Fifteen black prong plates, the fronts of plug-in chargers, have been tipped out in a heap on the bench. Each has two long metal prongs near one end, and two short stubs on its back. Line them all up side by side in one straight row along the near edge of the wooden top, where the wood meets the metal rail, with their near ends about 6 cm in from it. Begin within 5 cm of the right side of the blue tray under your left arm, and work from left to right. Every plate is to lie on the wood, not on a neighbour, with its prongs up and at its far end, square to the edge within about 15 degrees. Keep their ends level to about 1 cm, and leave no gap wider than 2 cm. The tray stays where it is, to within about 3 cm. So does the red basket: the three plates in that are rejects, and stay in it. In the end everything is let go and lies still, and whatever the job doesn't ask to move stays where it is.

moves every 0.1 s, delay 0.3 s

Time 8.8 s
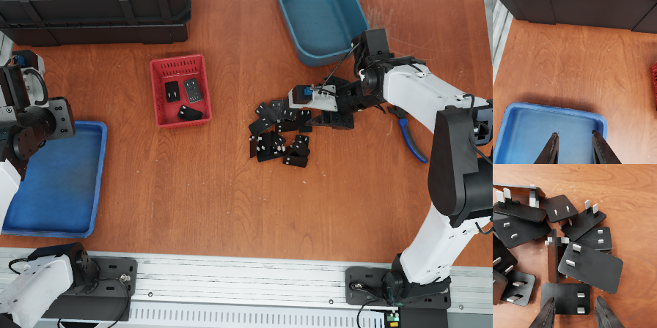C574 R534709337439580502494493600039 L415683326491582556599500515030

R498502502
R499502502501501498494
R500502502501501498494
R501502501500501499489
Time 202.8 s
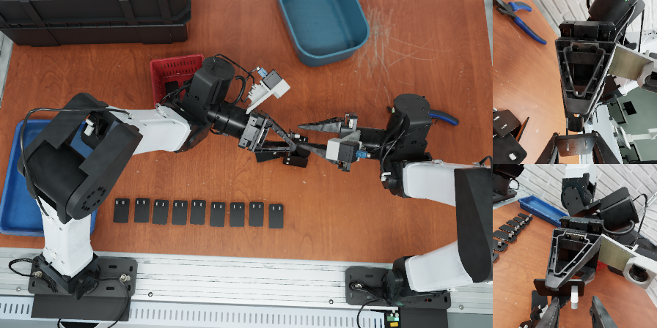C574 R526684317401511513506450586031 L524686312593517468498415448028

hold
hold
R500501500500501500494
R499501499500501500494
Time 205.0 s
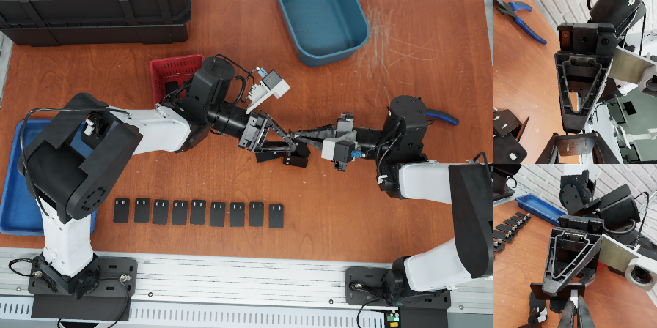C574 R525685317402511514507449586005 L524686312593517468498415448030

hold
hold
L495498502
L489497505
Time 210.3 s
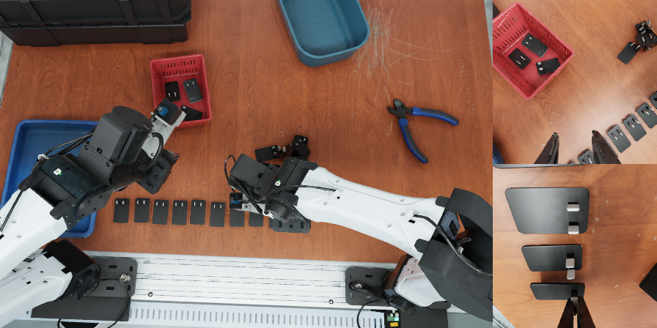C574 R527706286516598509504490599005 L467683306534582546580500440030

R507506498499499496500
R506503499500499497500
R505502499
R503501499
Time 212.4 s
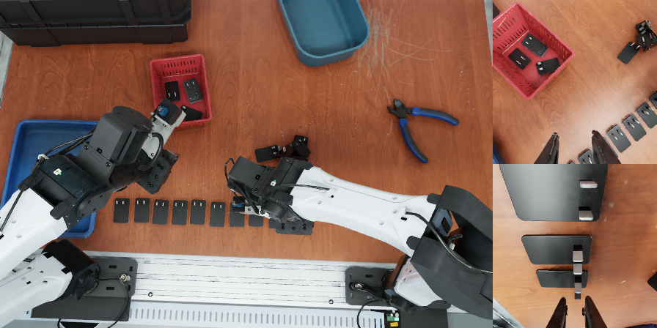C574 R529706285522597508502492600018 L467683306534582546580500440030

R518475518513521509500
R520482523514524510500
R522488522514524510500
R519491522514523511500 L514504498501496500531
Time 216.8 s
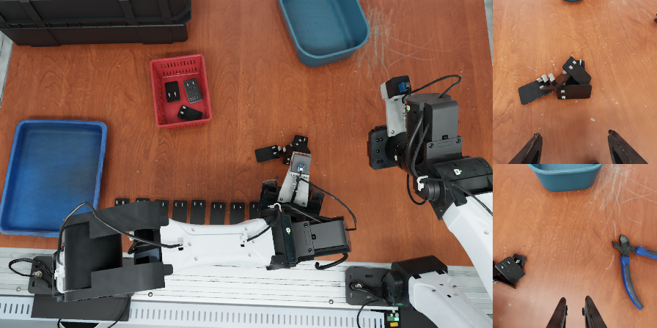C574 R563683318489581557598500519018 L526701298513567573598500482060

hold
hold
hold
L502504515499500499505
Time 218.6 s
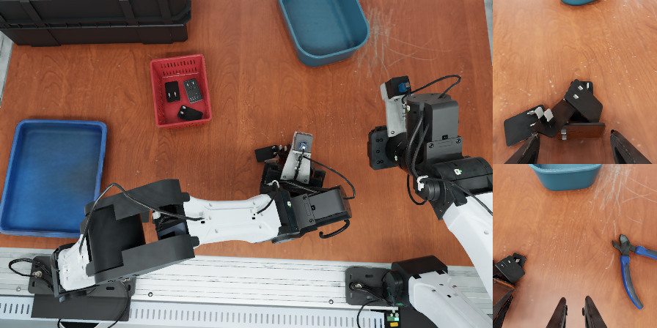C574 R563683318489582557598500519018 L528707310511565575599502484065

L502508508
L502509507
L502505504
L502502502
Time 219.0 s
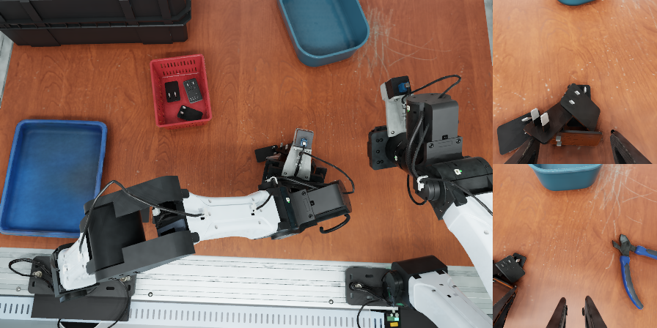C574 R563683318489582557598500519018 L529708312513566574599500483065

L502499501
L502500501
hold
hold
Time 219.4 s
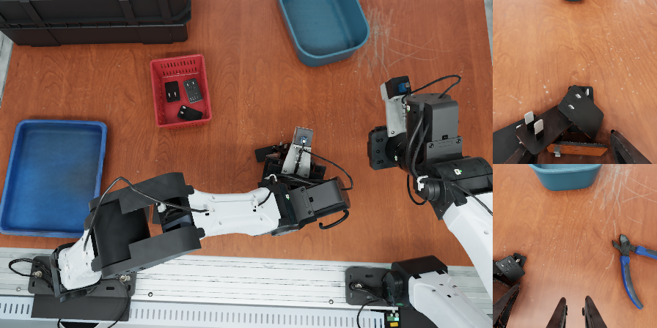C574 R563683318489582557598500519018 L529710313513566574598500482065

L500500501500500500494
L500501501500500500494
L500501500500500500489
L500501500500500500489
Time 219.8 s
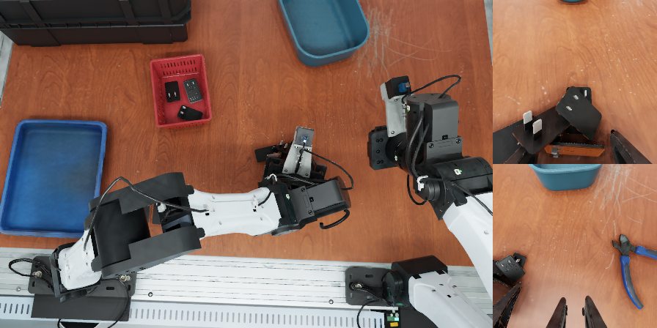C574 R563683318489582557598500519018 L529709313513566574598500482064

L500500500500500500489
L500500500500500500489
L500500500500500500489
L500500500500500500494
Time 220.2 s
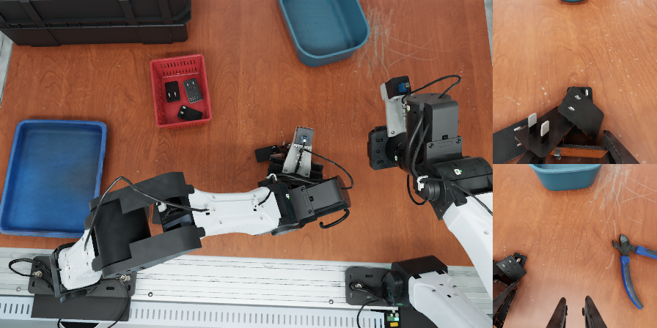C574 R563683318489582557598500519018 L529710313513566574598500482050

L500500500500500500494
L500495500500500500494
L500491500500500500504
L500481500
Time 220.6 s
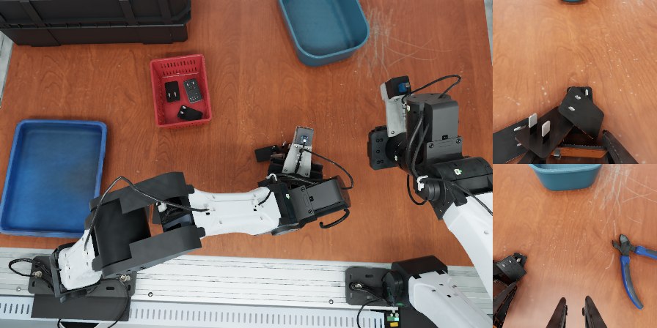C574 R563683318489582557598500519018 L529710313513566574598500482049

L499472499
L498464499
L497457499
L498463499
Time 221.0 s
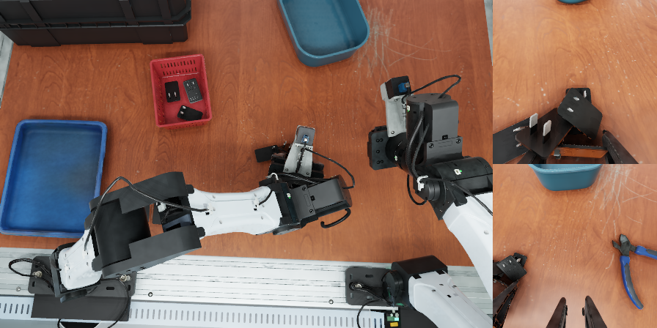C574 R563683318489582557598500519018 L530709313513566574598500482049

L497473499
L496484498
L495489498
L496488498
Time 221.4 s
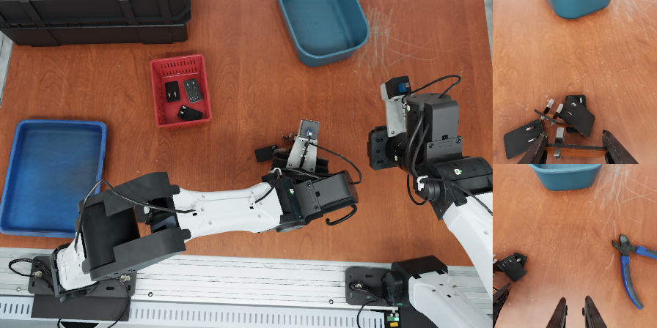C574 R563683318489582557598500519018 L530701313514566574598500482049

L497488499
L498488499
L499490499
L499495500
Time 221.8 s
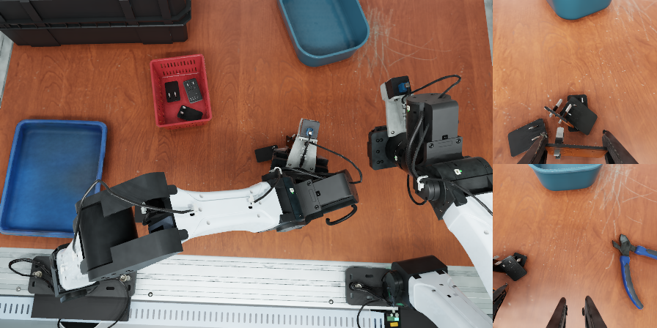C574 R563683318489582557598500519018 L529700313513567573598501482049

hold
L499503499
L499502499
L499503499
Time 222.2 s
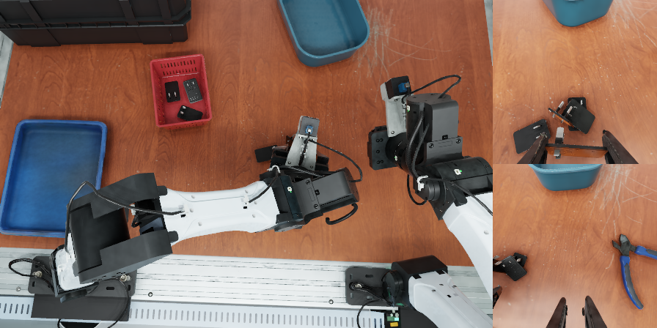C574 R563683318489582557598500519018 L529697313514566574598499482049

L499502500
L499502500
L499502500
L499502500
L499502500
L499502499
R495501498498500507520 L499500496501505497500
R490502495495499514520 L498497494502511493500
R485502492493498520511 L499493491504516489500
R481503490491497524500 L508483492505519484500
R478504489489496526500 L515477494506521480500
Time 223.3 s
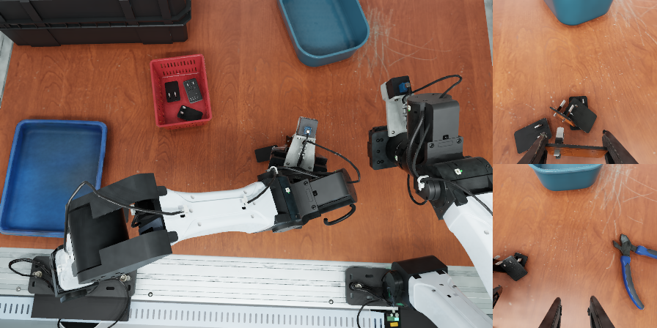C574 R563683318487582556598503519033 L528699312514566574598500481049

R476504488488495526500 L517475495506522479500
R475505487486494526500 L516476494507523479500
R474504486486494526500 L517475492508524479500
R475502487486494527500 L517473491508524478500
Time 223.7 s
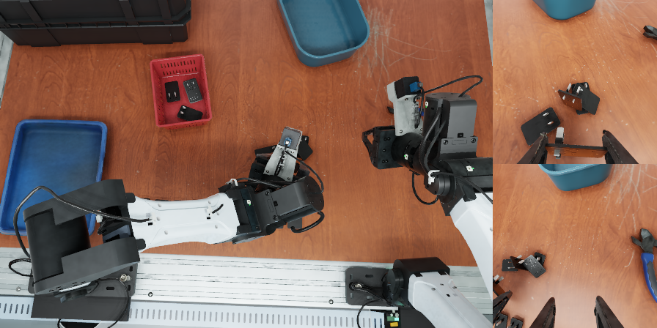C574 R560683317470580552596523518038 L523699308532563571593492465049

R475500487486494527500 L517471490509525477500
R475499487485494526500 L516468490509525476500
R475498486484494526500 L516467488510525476500
R475496486484494526500 L516465487511525476500
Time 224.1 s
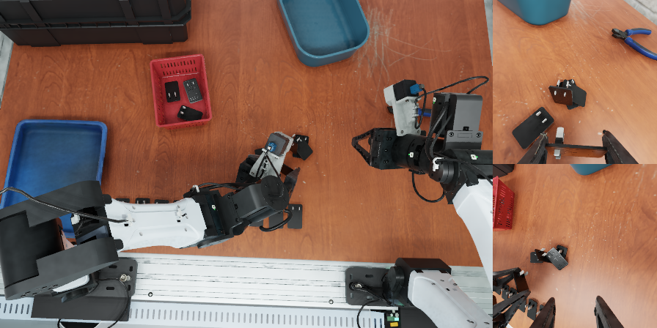C574 R555685314451577541587547517038 L522698305554555564583482447049

R477495488484494526500 L515464486511526475500
R477493489484493525500 L513464485511526475500
R478491489484493525500 L510468484511526476500
R478489491485492524500 L510475485510520482500
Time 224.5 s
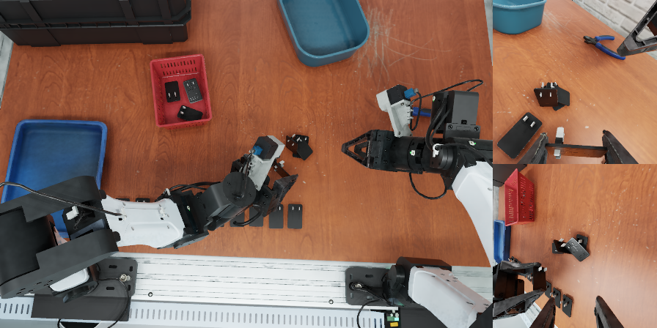C574 R550687311433569527573567511038 L522695303573542553567472431049

R478487491485492524500 L510479488508514487500
R479488491484492524500 L510480491506509490500
R479488490484492524500 L507485494505506493500
R480488490483492523500 L505490496504505495500
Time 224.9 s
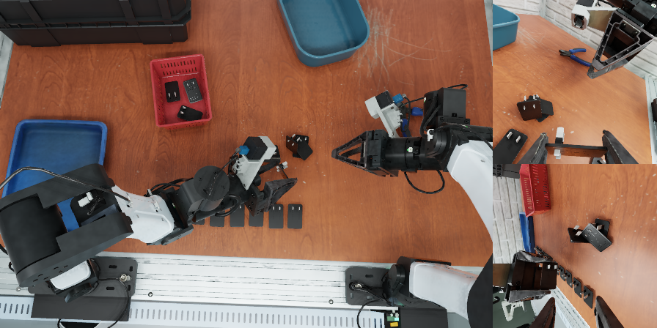C574 R545688308419557513558582501038 L522691300587527541549466419049

R480487489483492522500 L504493496503504497500
R480487490484492521500 L503496497502503497500
R482487491485494519500 L502497499
R485487492486495516500
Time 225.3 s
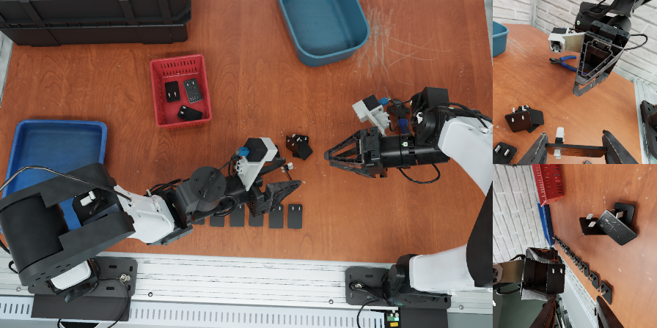C574 R540689306409542498542590490038 L524687299590520538543466416049

R486487494490498512500
R487487496493499508500
R487489496495500506500
R488491497495501505500
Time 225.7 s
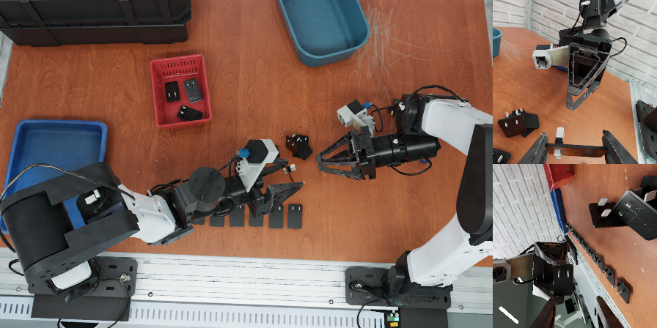C574 R536689304405528487530594482038 L524686298592518536540467415049

R491492498495502504500
R494492498496502504500
R496491499496502503500
R497492499496502503500
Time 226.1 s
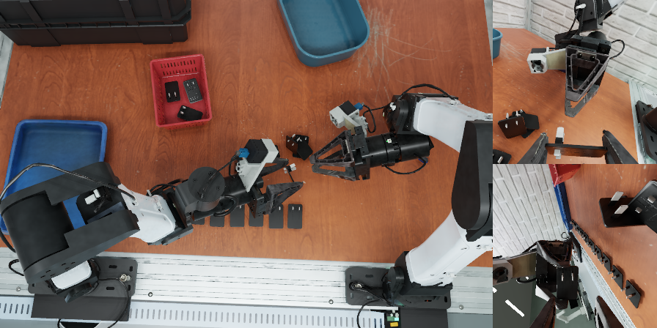C574 R533688304404525485527594481038 L524686298592517536540467415049

R497492498496501503500
R497492497496501504500
R497493497496501503500
R498494497497500502500
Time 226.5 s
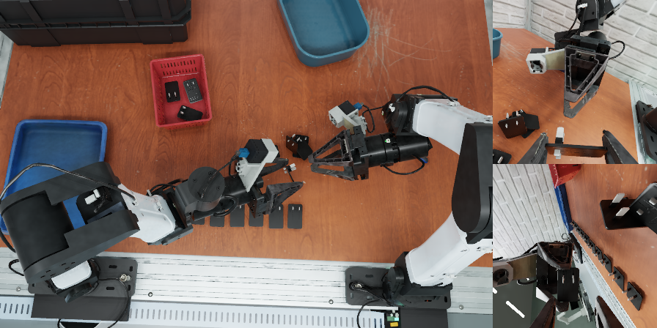C574 R533688304404525486527594481038 L524686298592517536540467415049

R499497497
R499498498
hold
hold
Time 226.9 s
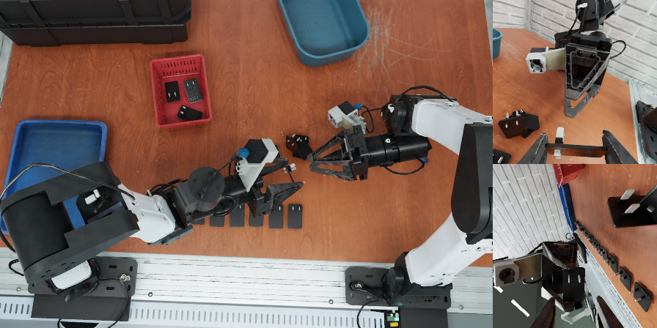C574 R532687304403522486524594478038 L524686298592517536540467415049

hold
hold
R496502499
R491503498
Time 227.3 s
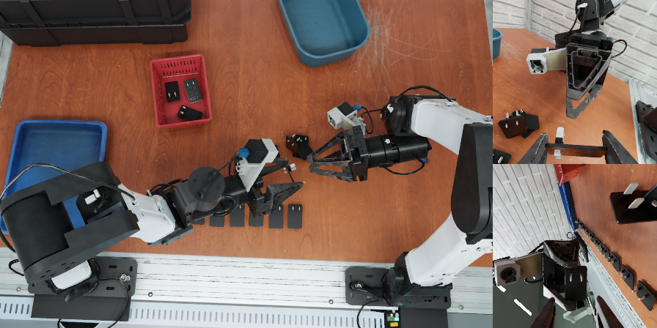C574 R532686303403521485524594477038 L524686298592517536540467415049

R488504498
R488505501
R493504506
R497503507
R499502507
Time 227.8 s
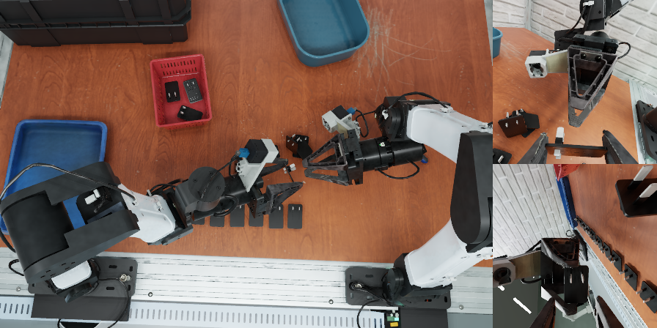C574 R529686301404521484525594477038 L524687298592518536540467415049

R499502505
R500502504
R500501504
R497502502
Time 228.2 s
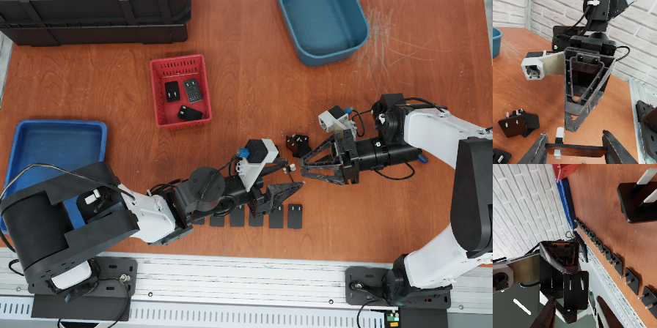C574 R528687301404522484525594477038 L524687298592518536540467415049

R494502501
R493502500
R492501501
R492501503
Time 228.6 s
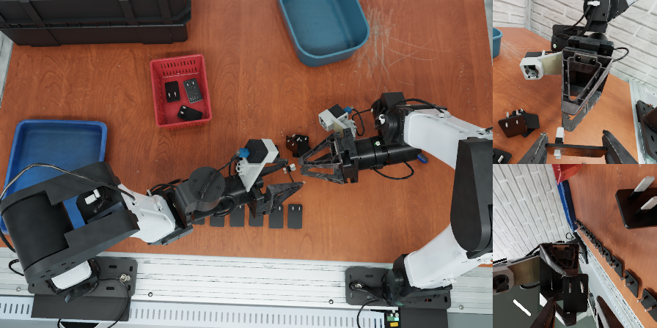C574 R528688302404522485525594477038 L524687298592518536540467415049

R493501502
R494501503
R496500504
R498500504
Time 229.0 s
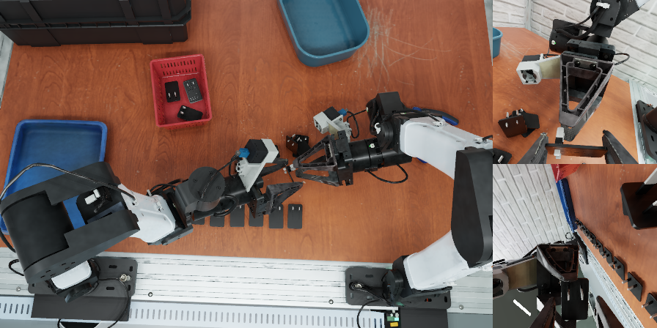C574 R525688301404522485525594477038 L524687298592518536540467415049

R499500503
hold
R499500501502500501494
R499500501501500501494
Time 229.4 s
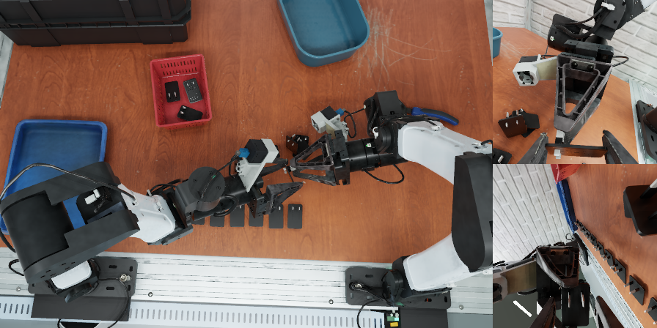C574 R524688302404522485525594476038 L524687298592518536540467415049

R500500500501500501489
R500500500501500500489
R500500500500500500489
R500500500500500500489
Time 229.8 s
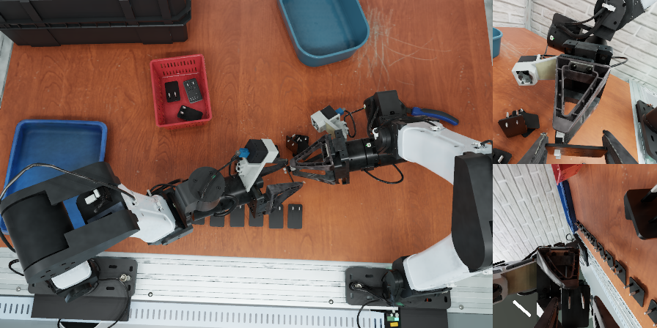C574 R524688302403521485524594477031 L524687298592518536540467415049

R500500500500500500489
R500500500500500500491
R500500500500500500493 L500502499
R500500500500500500495
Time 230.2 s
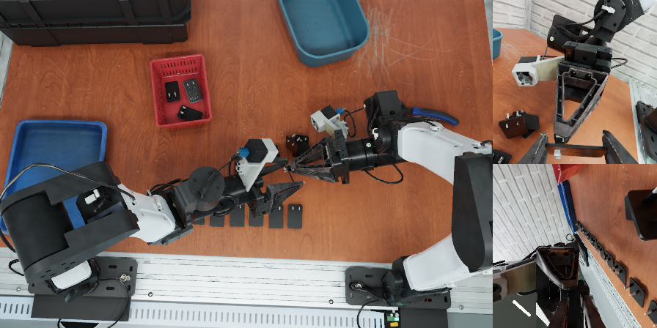C574 R524688302403521486524594477015 L524686298592517536540467415049

R500500500500500500495
R500500500500500500504 L500502499
L500502499
L500502499
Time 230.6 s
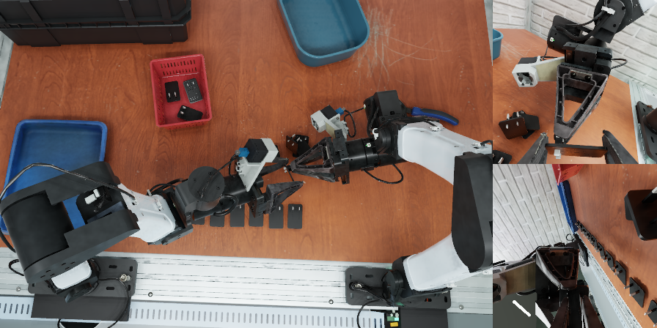C574 R524688302403521486524594477014 L524686298592517536540467415049

hold
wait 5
L500501499500501501515
L500501500500500501515
L500501500500500501510
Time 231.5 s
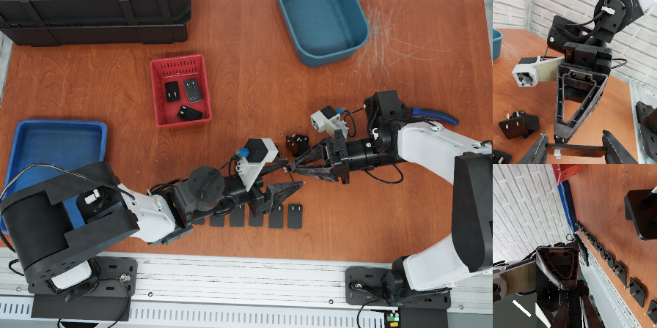C574 R524688302403521486524594477014 L524686298592517536540467415049

L500497500
L500496500
L501495500
L495494498
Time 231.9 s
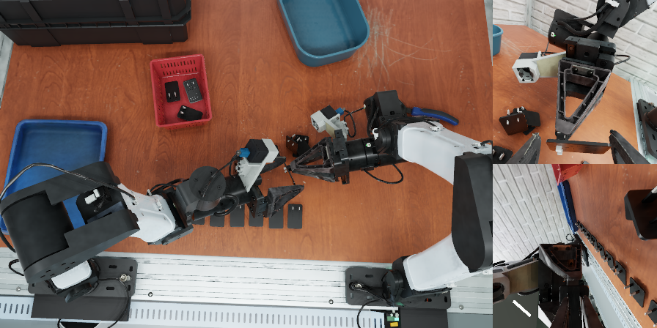C574 R524688302403521486524594477014 L524688298591519536541466415063

L489494496
R502499500 L476491490
R504499501 L464491485
R505499501 L469492488
R509498503 L472493492500499501500
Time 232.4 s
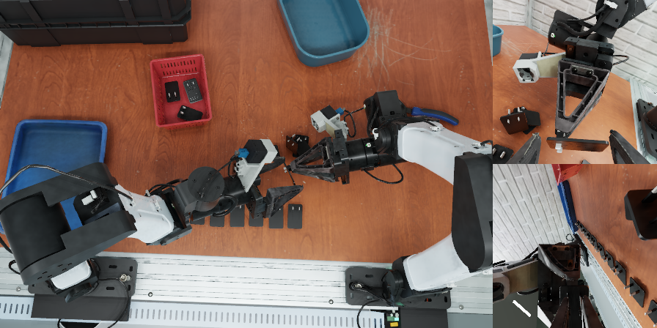C574 R524688302403521486524594477014 L523687298591519536541466415063

R514497506 L474496494499499504500
R515500504502503493500 L472500496498498508494
R514502498505505486500 L473504499497497511494
R512505491508505480500 L475512501495497515489
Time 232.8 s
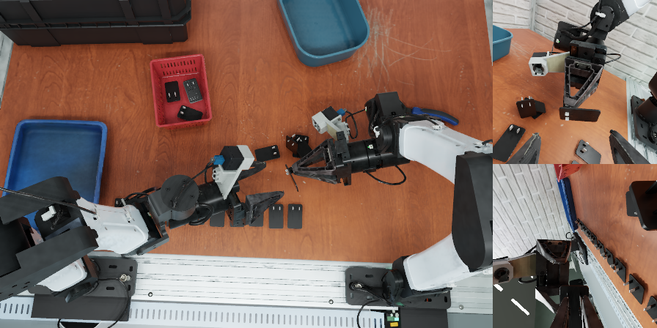C574 R525687301403521485524595479014 L514683294591518537542466415063

R511507493510506476500 L473520502493496518489
R510513497509507474500 L472522503492495519489
R510518497507508472500 L472520504492495519489
R511518497507509471500 L472516507493495519489
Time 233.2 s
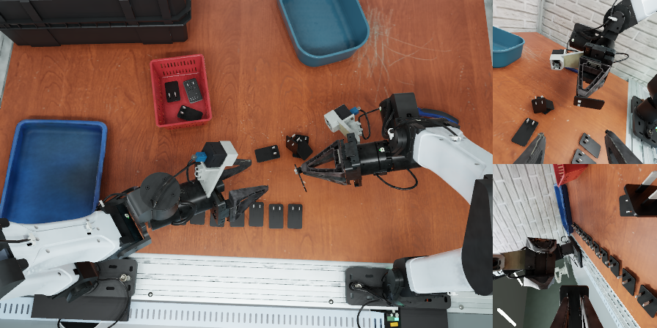C574 R529685300405530491531594486014 L506678295589522541546468417052

R513517499508510471500 L471513508493494520489
R514517500508510471500 L468512508493494521493
R515517500508511471500 L466512507492493522500
R515518500508511470500 L463513507492493522500
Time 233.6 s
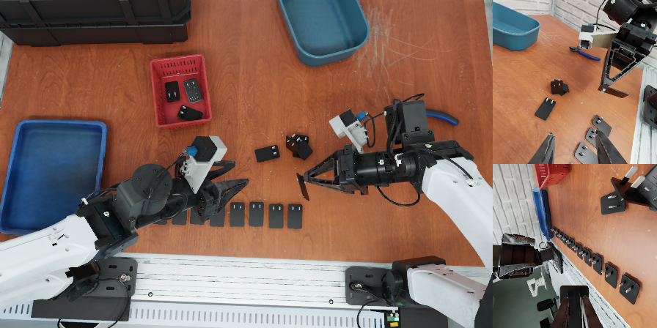C574 R530686296414551499551586495014 L499680297582537544555471421035

R517517499508512470500 L463514506492493522500
R519517500508512470500 L463513505492493521500
R520516500508513470500 L465511505493494521500
R521516501508513469500 L466508505494494519500
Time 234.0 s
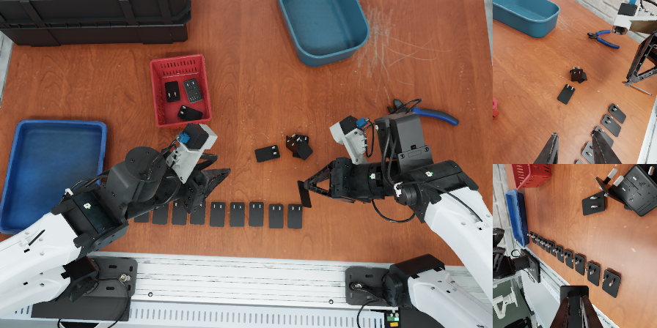C574 R531687293428569509570572503014 L490680300571552547565477427030

R521514502509513469500 L468506505494494518500
R522511505511514469500 L469506504494495517500
R521506508513514470500 L471505504495495516500
R520503511514514471500 L472506504495495515500
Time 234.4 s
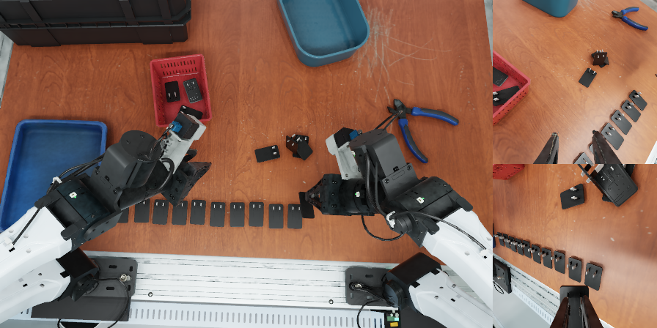C574 R532691288448584515585552506014 L481682303558566548573485433030

R519501513515514471500 L473506503495495514500
R519502513515513473500 L475504503495496513500
R518502512515512474500 L476503504496496513500
R516505512513511482500 L483502502497497510500
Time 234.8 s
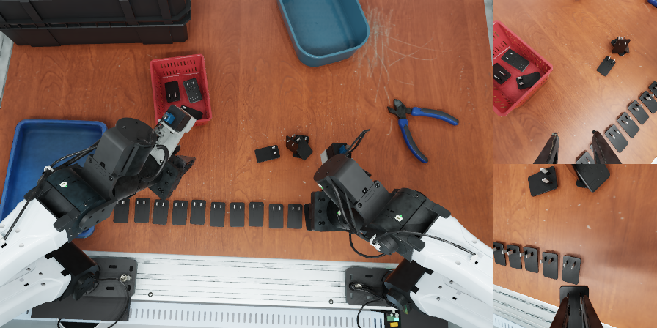C574 R535695283473594522596526507014 L474682305546575547577493437030

R513508513511510489500 L488502501498498507500
R510510514510509495500 L492502500499499504500
R509515513508507496500 L494500500
R506516512508506496500 L495499501
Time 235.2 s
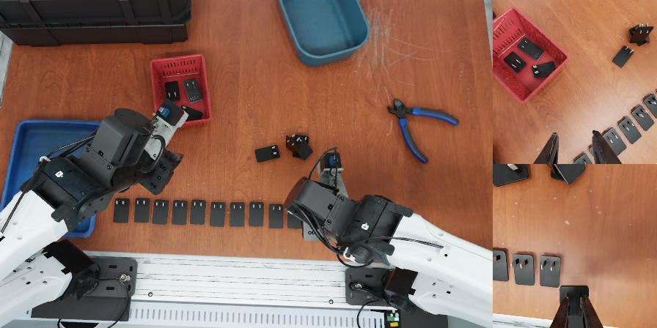C574 R538698282495596528600504505014 L469682306536581546580498440030

R503514513508505497500 L496499501
R502509514508504498500 L497498502
R500506514508504498500 L499498502
R498505513507504498500 L499498501
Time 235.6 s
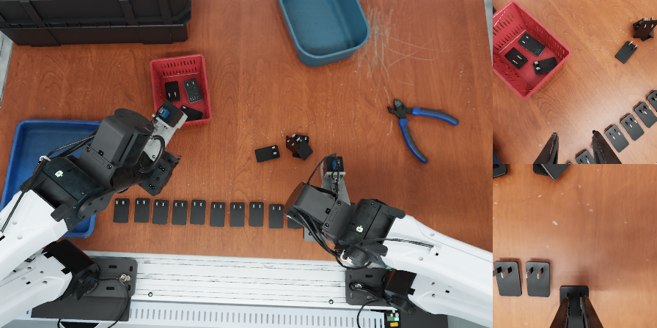C574 R540703282498596529600502501014 L468683306535582546580499440030

R498506513507504497500
R498507512507504497500
R499506511507504497500
R501503511507504497500
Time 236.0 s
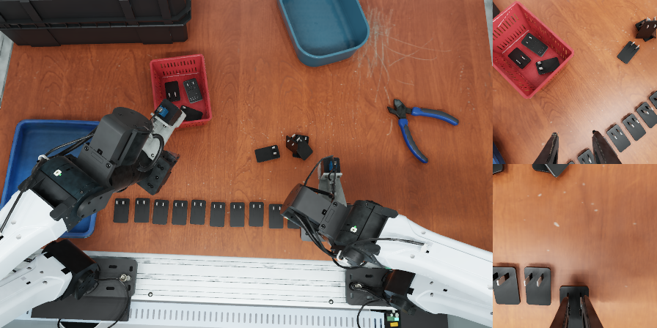C574 R538706282497595530600503501014 L467683306534582546580500441030

R503501512507504497500
R505500512507504497500
R505500511507504496500
R506500511507504496500
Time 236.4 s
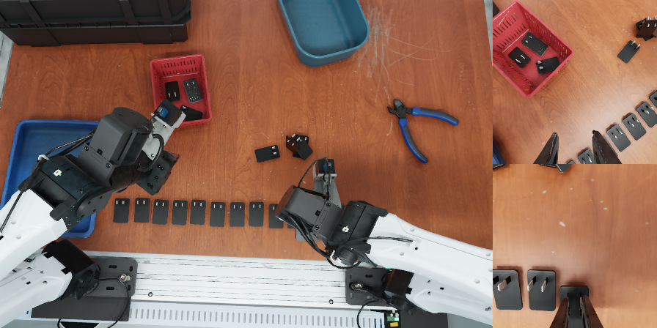C574 R537708282497595530600503501014 L467683306534582546580500441030

R506500511507504496500
R506500510506503497500
R504499507505502498500
R503499505503502498500
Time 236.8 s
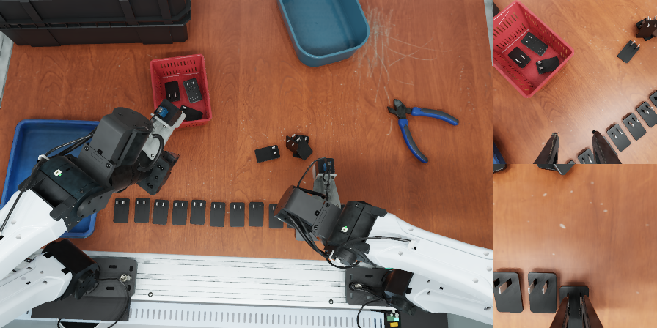C574 R537708283498595531600502500014 L467683306534582546580500441030

R502499503
hold
hold
hold
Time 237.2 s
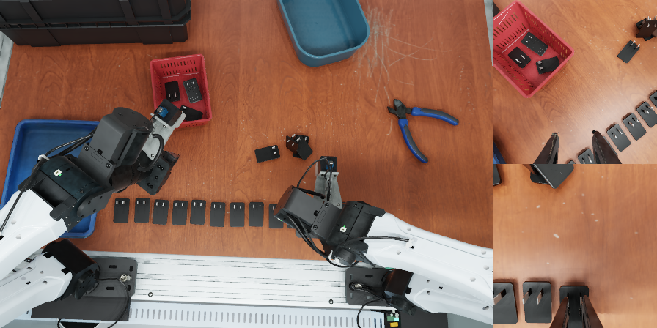C574 R538708285501594535600500498014 L467683306534582546580500441030

hold
R499499500499499500514
R499499500499499500513
R499499500499500500509
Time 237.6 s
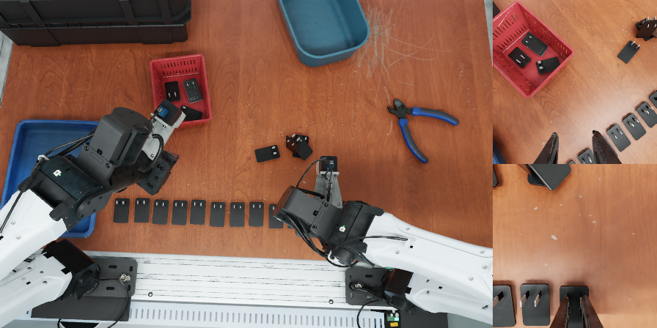C574 R538708285502593536600499497014 L467683306534582546580500441030

hold
R498499499
R498499499
R498495498
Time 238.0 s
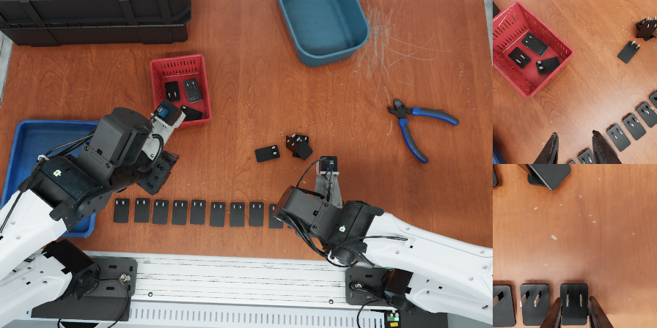C574 R538708285502593536600499497026 L467683306534582546580500441030

R499490497
R500479494
R500468491
R496466499498499500500
